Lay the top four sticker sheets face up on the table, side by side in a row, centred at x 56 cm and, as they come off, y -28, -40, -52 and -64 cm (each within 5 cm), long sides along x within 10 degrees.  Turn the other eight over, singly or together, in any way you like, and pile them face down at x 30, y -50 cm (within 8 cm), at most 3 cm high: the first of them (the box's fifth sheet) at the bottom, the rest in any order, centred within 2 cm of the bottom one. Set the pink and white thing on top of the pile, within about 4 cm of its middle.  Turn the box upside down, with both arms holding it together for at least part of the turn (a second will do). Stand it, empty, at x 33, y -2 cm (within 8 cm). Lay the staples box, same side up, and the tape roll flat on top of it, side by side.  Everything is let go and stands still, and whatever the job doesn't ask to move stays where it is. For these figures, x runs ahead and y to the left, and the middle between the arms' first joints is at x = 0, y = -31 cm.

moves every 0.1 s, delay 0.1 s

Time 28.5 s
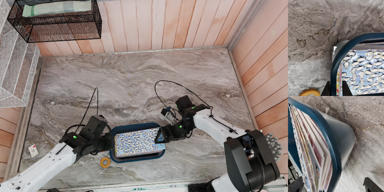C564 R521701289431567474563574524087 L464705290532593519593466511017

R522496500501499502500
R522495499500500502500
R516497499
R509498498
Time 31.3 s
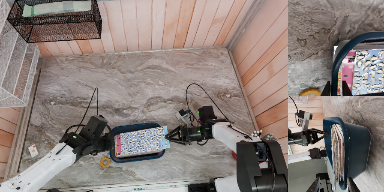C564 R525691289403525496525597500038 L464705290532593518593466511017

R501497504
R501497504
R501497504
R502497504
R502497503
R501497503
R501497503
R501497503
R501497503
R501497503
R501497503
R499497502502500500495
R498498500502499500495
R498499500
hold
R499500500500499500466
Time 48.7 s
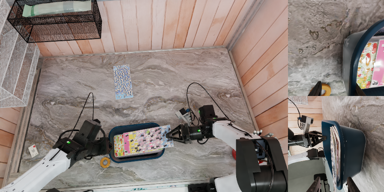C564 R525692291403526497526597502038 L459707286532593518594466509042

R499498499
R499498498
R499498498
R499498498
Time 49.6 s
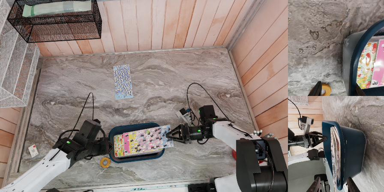C564 R525692291403525497525597502038 L459707286532593518594466509042

hold
hold
hold
hold
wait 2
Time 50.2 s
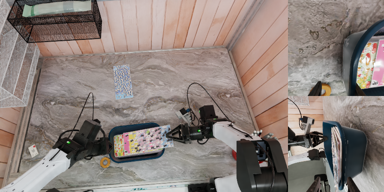C564 R525692291403525498525597502038 L459707286532593518594466509042

hold
R503500499500501500495
R506499499500502500495
R505499499
R504499499
R501499498
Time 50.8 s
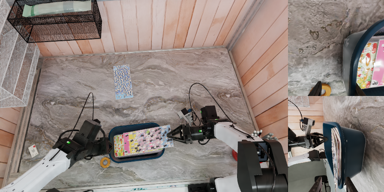C564 R526691291403525499525597502033 L459707286532593518594466509042

R501500498501500500466
R500500498501500500466
R500500499501500500487
R502504499
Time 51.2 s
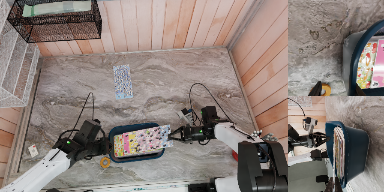C564 R526690290402522500522597502003 L459707286532593518594466509042

R502505500
R502506500
R502506500499500497498
R502506500499500497498
R502506500499500497498
R502506500499500497498
R502506500499500497498
R502506500499500497498
R502506500499500497498
R502506500499500497498
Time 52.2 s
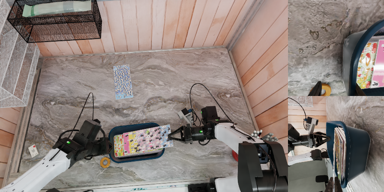C564 R526690290402522500522598503002 L459707286532593518594466509042

R501506500499500497498
R501506500499500497498
R501506500499500497498
R501506500499500497498
R501506500499500497498
R501506500499500497498
R501505500499500497498
R501505500
R501505500
R501504500
R501504500
R501504500
R501504500
R501504500
R501504500
R501504500
R501504500
R501504500
R501504500
R502486501500503502498
R504467501500506507498
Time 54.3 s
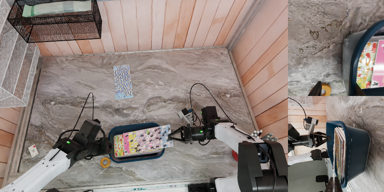C564 R526690290402522500522598503002 L459707286532593518594466509042

R504450501500508512498
R503438501501510517498
R498441500500508520498
R495446502500506521498
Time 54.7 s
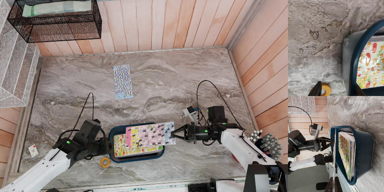C564 R528682291403522510522597500002 L459707286532593518594466509042

R493454510501505519498
R492461513502504516498
R487466526504510512498
R482470539507515508498
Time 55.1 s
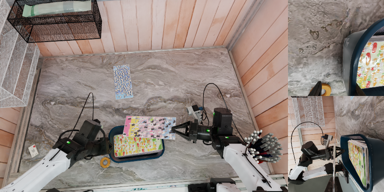C564 R527675296404515524514599493002 L459707286532593518594466509042

R478473554508524505498
R478476566508531503498
R480479568508536502498 L502506500
R483477570509539502498 L503512500
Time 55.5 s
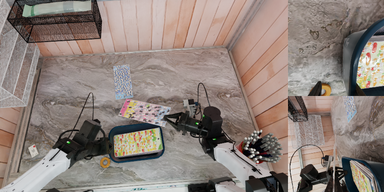C564 R519678311414520546516598486002 L459707286532593518594466509042

R487478569509541502498 L502519497
R489481566509543503498 L502525496
R491486561508545503498 L497528492
R492490557507546503498 L493530490
